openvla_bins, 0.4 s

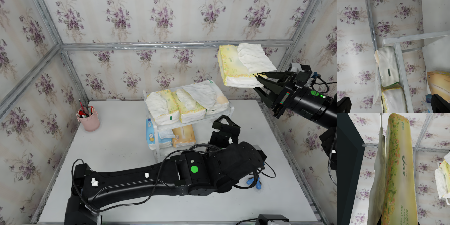R 209 -80 426, -74 -52 42, 0 63 78, 20. L 159 56 542, 27 -53 81, -10 82 57, 92. Camera 807, -1 -69 -73

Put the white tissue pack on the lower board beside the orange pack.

131 122 121 132 129 129 0 133 124 135 126 126 126 252
